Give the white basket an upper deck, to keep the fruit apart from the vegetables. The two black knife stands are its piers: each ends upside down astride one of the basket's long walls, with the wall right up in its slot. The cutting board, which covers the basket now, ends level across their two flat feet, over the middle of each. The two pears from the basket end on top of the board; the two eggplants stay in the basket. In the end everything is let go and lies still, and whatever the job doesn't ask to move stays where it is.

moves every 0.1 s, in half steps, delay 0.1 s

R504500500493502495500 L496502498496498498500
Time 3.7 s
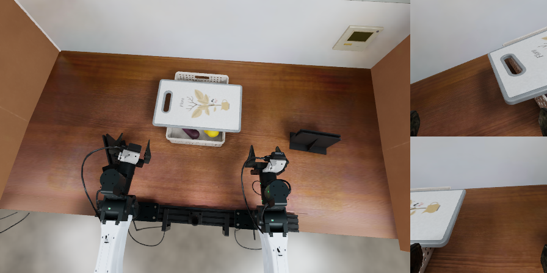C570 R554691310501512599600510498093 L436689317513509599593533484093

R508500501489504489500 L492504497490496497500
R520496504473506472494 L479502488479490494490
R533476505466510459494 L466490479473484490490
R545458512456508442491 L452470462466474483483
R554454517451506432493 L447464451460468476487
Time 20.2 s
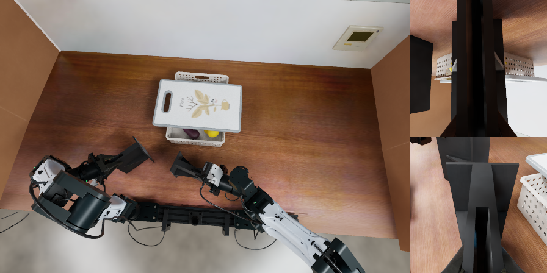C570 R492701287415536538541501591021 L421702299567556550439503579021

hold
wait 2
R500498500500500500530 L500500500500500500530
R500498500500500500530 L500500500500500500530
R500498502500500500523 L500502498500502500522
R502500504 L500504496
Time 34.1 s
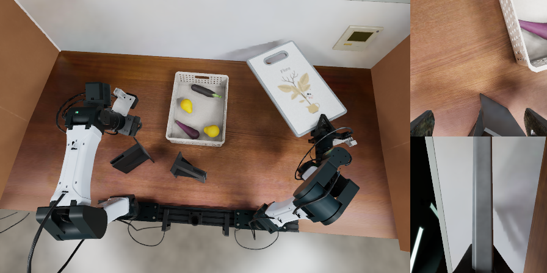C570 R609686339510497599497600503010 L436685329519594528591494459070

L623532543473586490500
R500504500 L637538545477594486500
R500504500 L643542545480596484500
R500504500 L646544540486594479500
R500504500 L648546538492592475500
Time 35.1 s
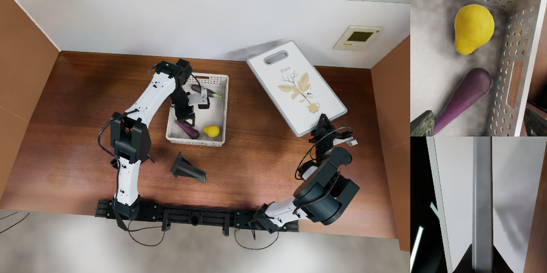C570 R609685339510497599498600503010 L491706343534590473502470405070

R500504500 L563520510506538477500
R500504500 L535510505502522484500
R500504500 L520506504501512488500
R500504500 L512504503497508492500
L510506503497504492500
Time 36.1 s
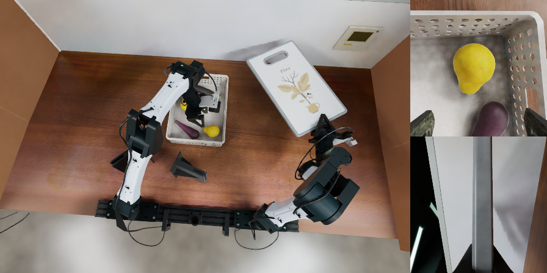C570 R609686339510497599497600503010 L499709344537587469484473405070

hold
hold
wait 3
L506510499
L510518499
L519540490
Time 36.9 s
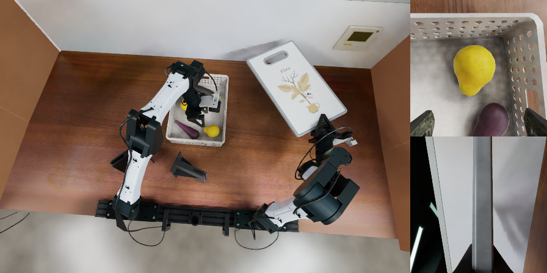C570 R609686339510497599497600503010 L499709345538587470483475405070

L528560479496500500500
L527572465490500503500
L526570461490498505500
L524570462490496505500
L522570460490494505500
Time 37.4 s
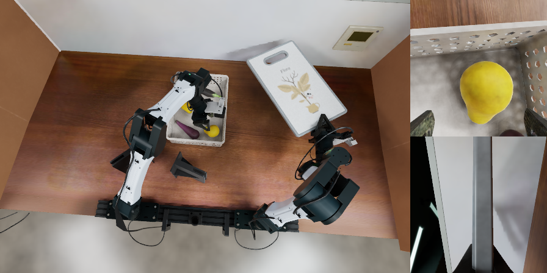C570 R609686339510497599497600503010 L506721343539587472480478404070

L515560462488494505500
L509548467489494507500
L502532476490496505500
L498526478492496505500
L494522480492496505500
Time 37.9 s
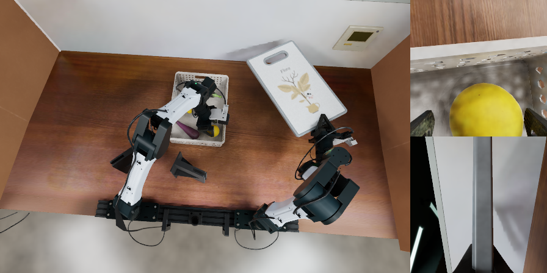C570 R609686339510497599497600503010 L509727340539587471481477405070

L494518482492496505500
L495514484492498505500
L497514484492498505500
L497512486494498505500
L497510488494498503500
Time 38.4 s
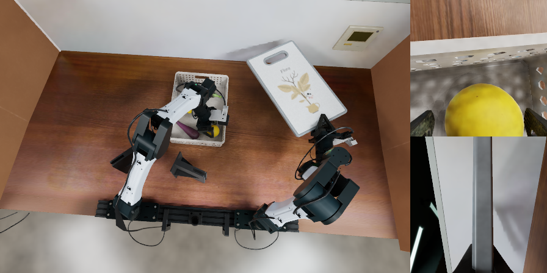C570 R609686339510497599497600503010 L509729338539587470483475405070

L497506492
hold
hold
hold
hold
L498500502500500500469
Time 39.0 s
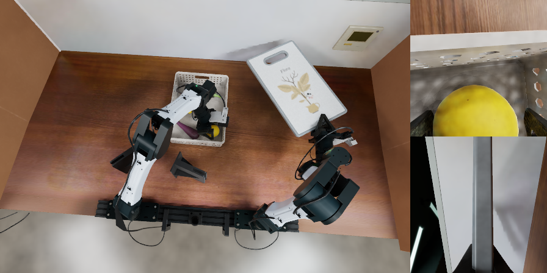C570 R609686339510497599497600503010 L509729337538587468483473405070

L498500502500500500470
L498500502502500500485
L498500502502500500486
L498500502500500500487
L498500502500500500487
L492488505
L487474509
R490500503498498500491 L476440522
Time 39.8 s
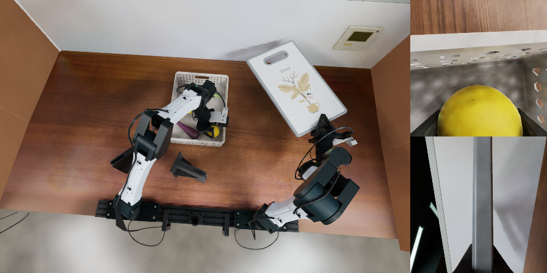C570 R609686339510497599497600503010 L508729336537587467484471406054

R483500508498494500491 L468406539506502497490
R457502514500484500491 L466376563515500493490
R430500523500474500491 L464368566519498492490
R390502530500462500491 L479354554529490493490
R365506535498452500491 L492340543538480494490
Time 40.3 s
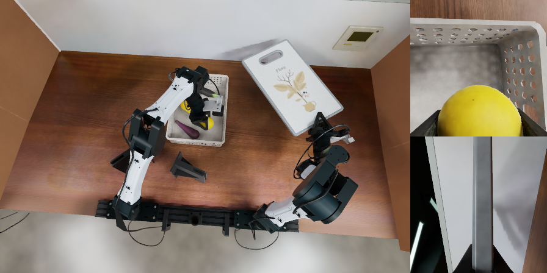C570 R600685343499497600498600503010 L501708343539587469488472405054

R346508531498444502491 L497320528542468496490
R340510525496442502491 L496282524550458493490
R341512517496442502491 L498276518548440494490
R343514513494442503491 L499290508542424496490
R346514508494444503491 L494354503524412502490
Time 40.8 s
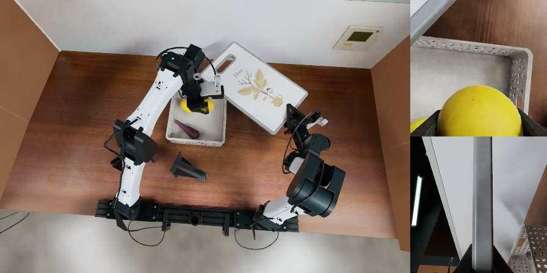C570 R571685350465496594498600504010 L501679347544590498512492401054

R348514508494446503491 L490404505513406505490
R354512506496448502491 L482444506505420506490
R358506505498450502491 L478466504501436506490
R380500505498458502491 L480470504504458504490
R398496506498464502491 L484464502508474501490
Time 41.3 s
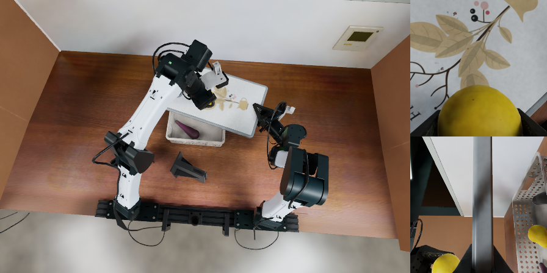C570 R541687350435497576497600501010 L502672347536592516552495415054

R430498505498476502491 L488462499512486501490
R454500504496484502491 L490458499512492499490
R478504506494492503491 L494468499512494499490
R491500507496496502491 L496476502514496499490
R495502509 L500496502512498499490
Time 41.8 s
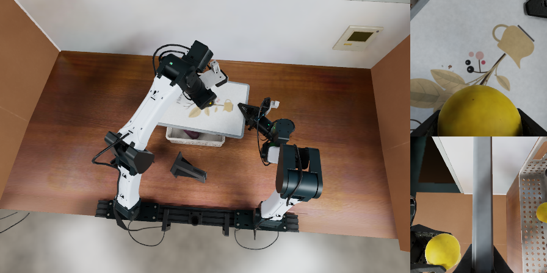C570 R531687350427496568497600502010 L502673348535592519557496418054

R495502507494498503491 L502516502508498499490
R495502507 L500522498506498501490
R497500506 L495516494
R496500504 L493502495508500499490
R496500502 L493492495508500499490
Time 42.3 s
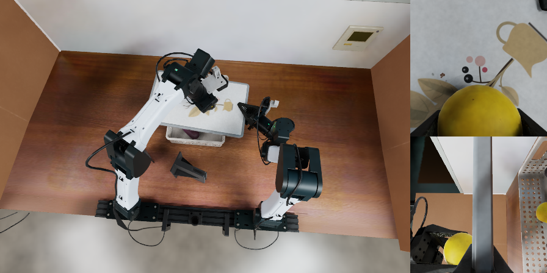C570 R531688351426497568496600500010 L503681349535591520557497418054

R498496502 L493488495506500499490
R498494502 L494488497
R500494502 L496488496
R500494500 L494488497
R500496500 L494488497
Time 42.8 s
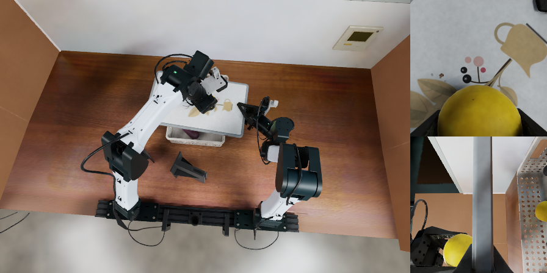C570 R531688351426498567496600499010 L502681349535591521557497418054

L496490496
L496490498
L498494498
L498494500
L498494500
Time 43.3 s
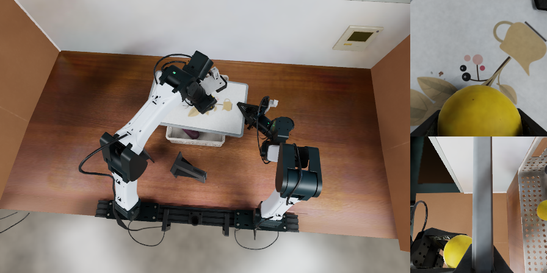C570 R531687351426497567495600499010 L502680348535591522557498418054

L500494500
L500496500
L500496500
L500496500
L500496500
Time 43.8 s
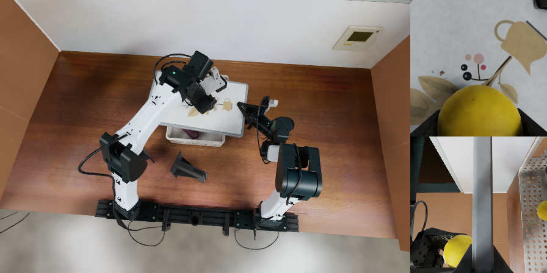C570 R531687351426497567495600499010 L502680348535591522557498418054

hold
hold
hold
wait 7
L502498500502500500516
L502498500502500500516
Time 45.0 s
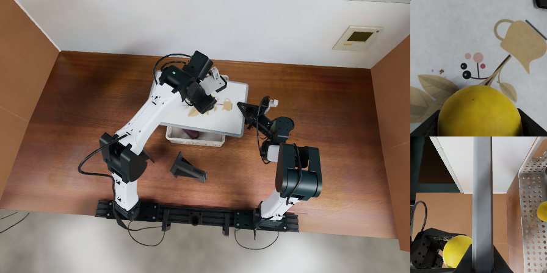C570 R531687351426497567496600500010 L502680348535591523557498418057

L502498500500500500511
hold
hold
L502502502
L498492498
L492480497
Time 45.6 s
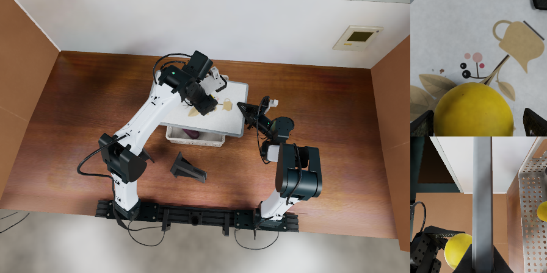C570 R531687351426497567496600500010 L501679348535591522557498418068

R508500499500504500491 L483452492
R514498499500508500491 L473430487
R534494497500518500491 L466426505503472494500
R556488495500528500491 L464436523501444490500
R588476494502542500491 L457456538497416488500
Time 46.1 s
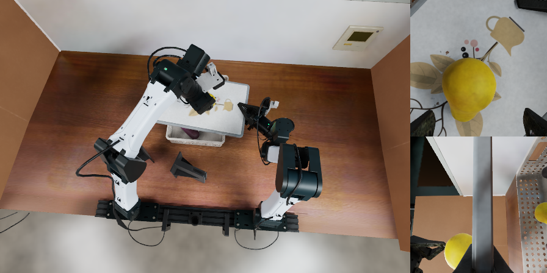C570 R534689350430498571495600498010 L498667345534591525563498422068

R608466494504552500491 L453472551495398484500
R624464490504562500491 L449496559493388485500
R631466488504566498491 L448508565492382483500
R635468481504568498491 L450532569491380485500
R636468477506570497491 L452558571489378487500
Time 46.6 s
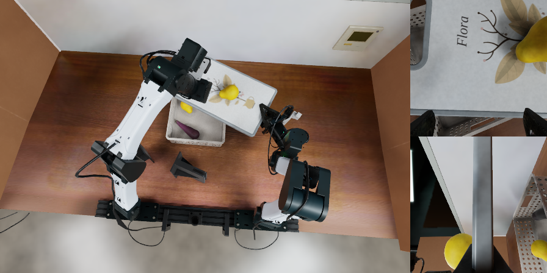C570 R557684348462499592495600499010 L492662352523589540595488472068

R630468472506566497491 L458612566482380498505
R624468470506564497491 L463650560478380506505
R604468470506554495491 L466674547481386514500
R586468472506546495491 L467684535484390522500
R558470478508530495491 L470672521490404523500
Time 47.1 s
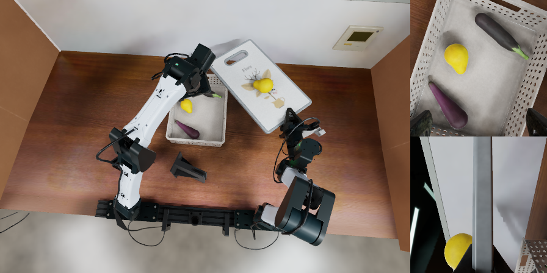C570 R581683343502502600495600498010 L487685361493593536591491540073

R539470482508520495491 L477664514496416524500
R519472490508510495491 L481622510502436520500
R505472493508502495491 L478594506504452518500
R500472496509500493491 L480564504503468514500
R496472496509498493491 L482548504501480512500
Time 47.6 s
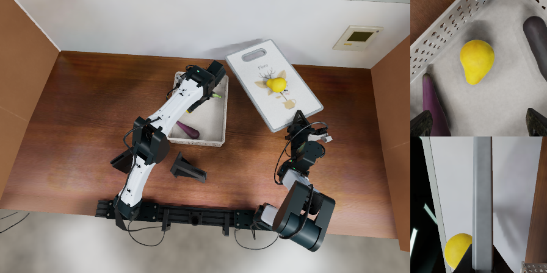C570 R586683341512502599495600498010 L486703362474592529571498570073

R496472496510498495491 L484546502497488512500
R496470496510498495491 L486546499495494513500
R496472496508498495491 L488546499495496511500
R498478498506498497491 L488546499493496511500
R498488500 L490542497493496511500
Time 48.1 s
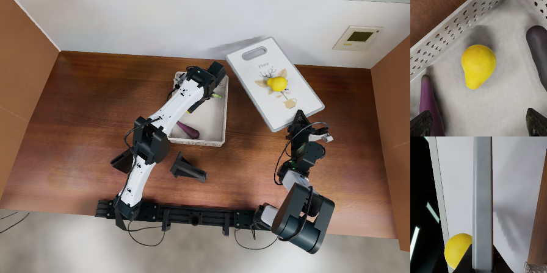C570 R586679340512499599498600502010 L485706363470591528568499573073

L492528497495498509500
L494508499
L496496500
L498494498
L500494500
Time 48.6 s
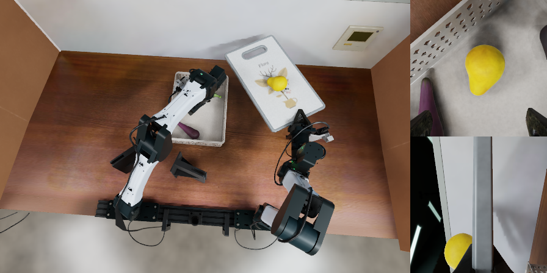C570 R586679340511498599498600502010 L484709363468591527568502574073

L500494500
L500494500
L500494500
L500494500
L500494500
L500494500
L500494500
L500494500
L500494500
L500494500
L500496500
L500496500
L500496500
L499504506
L495514513
L488536523502498500500
L485556532
L473570531
L464580527494498505500
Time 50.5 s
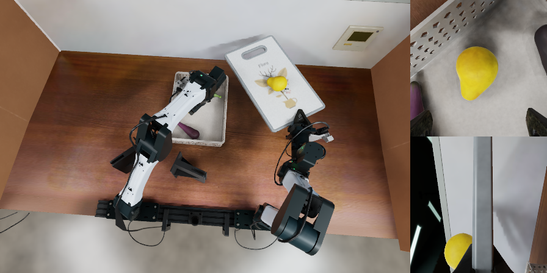C570 R586679340511499599497600502010 L484713366470590530567498574073

L462590524492500505500
L466596521492500505500
L469592513491502507500
L474584506489502507500
L482568502489502507500
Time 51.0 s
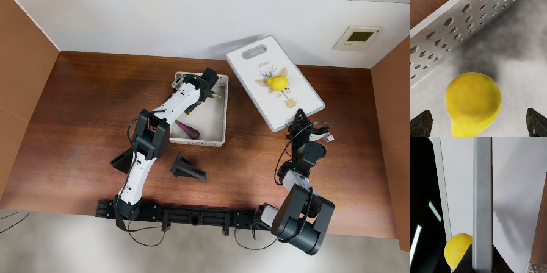C570 R586679340511498599498600502010 L479723371470590531566497575073

L486554499490502505500
L488546499490502505500
L488542499492502505500
L490540499492500505500
L490540499492500503500
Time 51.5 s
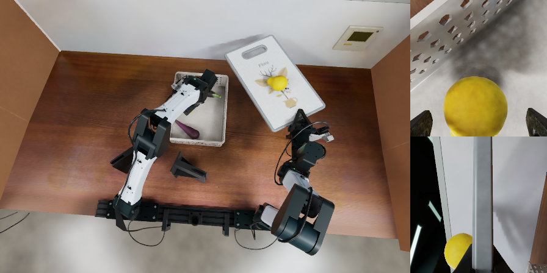C570 R586679340511498599498600502010 L479725371469590530567498574073

L490536499492500503500
L494522501
L500510500
L504502500
L506498501
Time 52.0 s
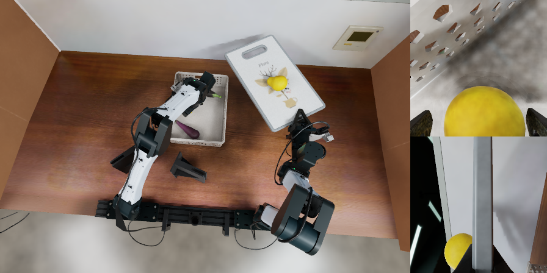C570 R586679340511498599498600502010 L477730371467591527567502574073

L504498502
L504498502
L504498502
L502498502
L502498502
L502498502
L502498502
L502498502
L502498502
hold
L502498502
hold
L502496502
hold
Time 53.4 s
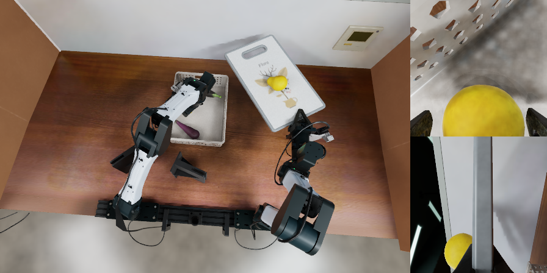C570 R586679340511498599498600502010 L477730371468591526567502574073

hold
hold
hold
L498500500500500500466
L498500500500500500466
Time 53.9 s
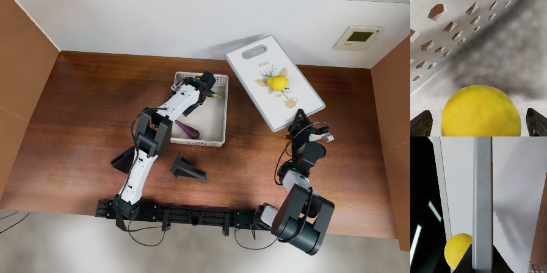C570 R586679340511498599498600502010 L477730371468591527567502574056

L500500498500500500484
L500500498500500500489
L500500498500500500489
L498500500500500500489
L500494498
L500490498
L500472500
L500456500
L503434506
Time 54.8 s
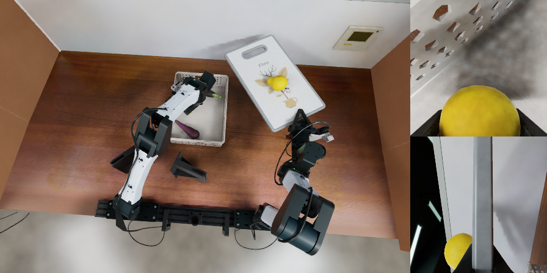C570 R586679340511498599498600502010 L477728370467591526567503574052

L503418508
L505408508506500497490
L505404510508500497490
L509398505508508495490
L512396503507516493490
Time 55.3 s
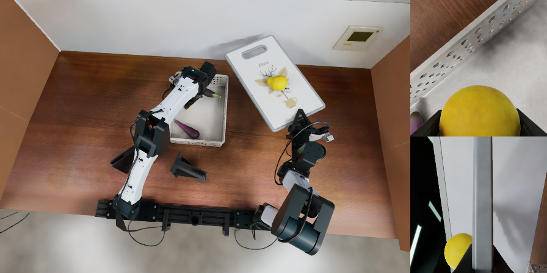C570 R586679340511498599498600502010 L477712371468591526567503574052

L516392495507528493490
L519378492511534491490
R490502505500494498491 L523360486513542489490
R481504510500488500491 L526346479517546488490
R454508522500470500491 L530342475519550488490
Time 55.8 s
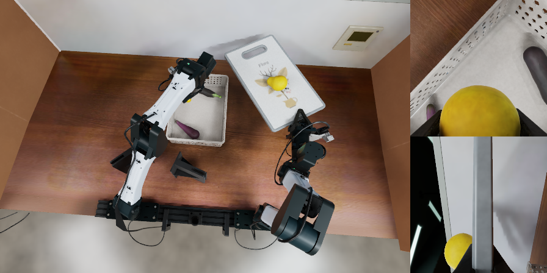C570 R585679341510498599498600502010 L479697370476591533579499561052

R429512535500454500491 L527350469517554490490
R392518546500432500491 L529366465514560495490
R358524552498414500491 L530380461512566499490
R336534546496400500491 L532406457506572503490
R326540534496394500491 L532426453503574506490
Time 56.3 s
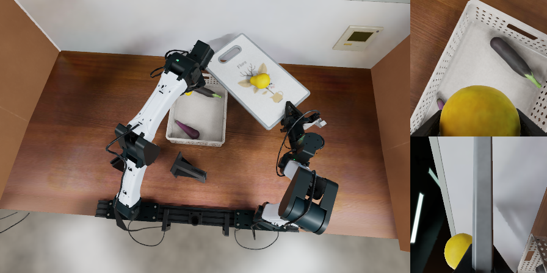C570 R570680352473496596498600504010 L484677366492590544595494530052

R343542517494402501491 L530452451499574508490
R360544505490412503491 L529476449495574511490
R393538492490434503491 L530498451493566513490
R427538489488454503491 L526504455495558511490
R463536489486476505491 L517502466498540504490
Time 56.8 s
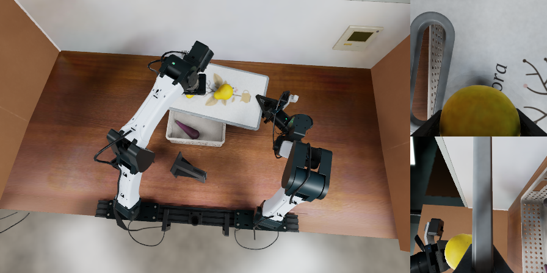C570 R545683356428494569498600506010 L488677360502592540600501491052

R484530496486490505491 L510500475500526500490
R492526497486498505491 L506502479502516498490
R492524499486500505491 L504508482500510498490
R492524499487500507491 L502512480498508498490
R492524499487500507491 L502514480496506498490
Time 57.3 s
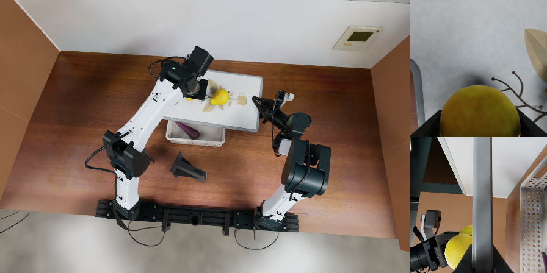C570 R544684355425495566498600506010 L489678359506591542598502482052

R492520499487500507491 L502510480496506498490
R494514499489500507491 L504506482496504498490
R496510496490502505491 L504502482496504498490
R496508496492502505491 L504502482496504498490
R498506496 L504504482496504498490
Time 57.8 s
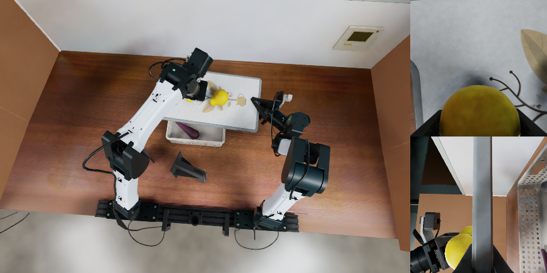C570 R544686355425496566496600501010 L489679359506591542598502482052

R500504496 L504504482496504498490
L504502484496504498490
L507500487496504496490
R504498502 L507500489
R504498502 L505500491
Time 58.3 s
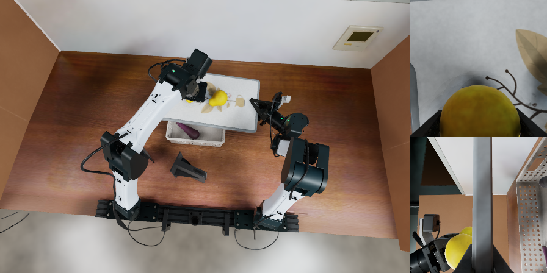C570 R543687355425497566494600498010 L489680358507591541598501481052

R504496502 L503500494
R504496502
R504496502
R504496502
R504496502
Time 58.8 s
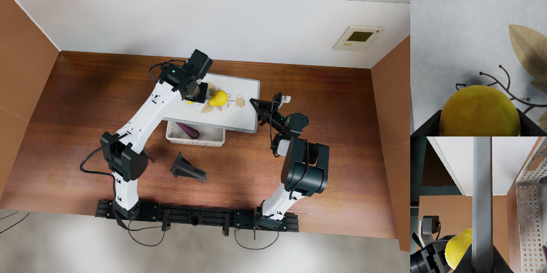C570 R543687355425497566494600498010 L490680357508591540598500480052

R504496502 L498500500500500502518
R502496502 L498500500500500502518
L498498502502500502512
R498500496 L497492510
R495500494504494496491 L495492511
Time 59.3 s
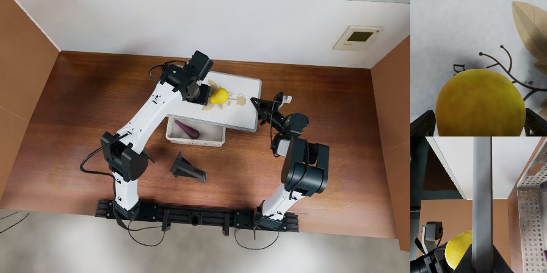C570 R544687356427496568494600498011 L490681355508592538598500479068

R493500493504494496491 L497492510
R493500493504494496491 L496482504
R493500495502494498491 L494472499
R506500495502500498491 L493444485
R518500496500504498491 L492414477506498499500
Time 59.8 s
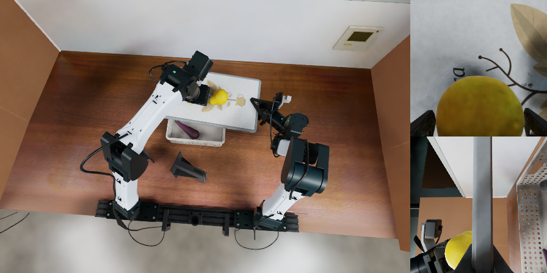C570 R543687355426497567495600499011 L489680354506593535598501478068

R548500495500518500491 L492416453499480486495
R576498493500528500491 L489438429488462477495
R611500487500544500491 L481476403473438468492
R633500487500554500491 L482498389464424461494
R649502484500564500491 L480520377456414462493
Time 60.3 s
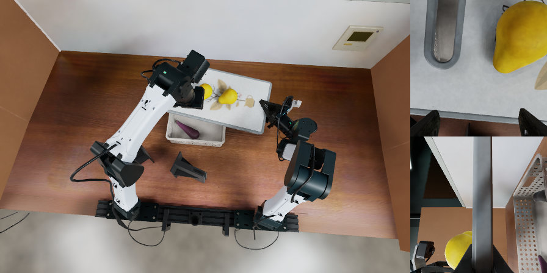C570 R558686352437497578495600500010 L485671339508596528600491500059

R655502481500568500491 L482532375450410464495
R654502473502568500491 L484538375449406467493
R654500469502568500491 L484540375447404469495
R649500464502566500491 L486538377447402473500
R647498458502566500491 L487538379446402477500
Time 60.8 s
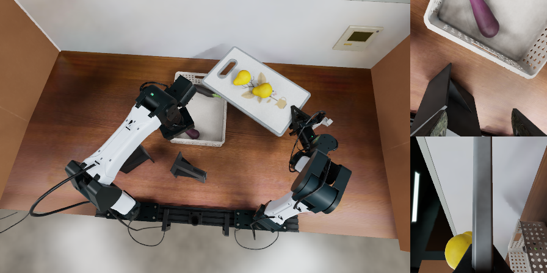C570 R591687346480498598496600501010 L478680311517599501578486560050

R627496460502558500491 L490534390450408483500
R609494462502550500491 L491530400453416486500
R578492471502536498491 L497520428463436489500
R552494479502526498491 L501514448471450493500
R525494488502514498491 L505506471481468494500
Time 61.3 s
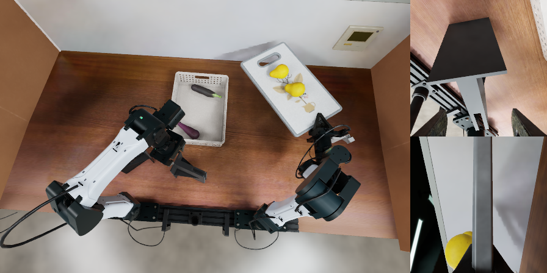C570 R609688340506498600496600502010 L475686296524596489548498588050

R511494493502508498491 L506502483488480497500
R505492493 L505500491494488497500
R504492496 L505500493496492498500
R504490496 L503500492496494498500
R504490496 L503500492496496498500
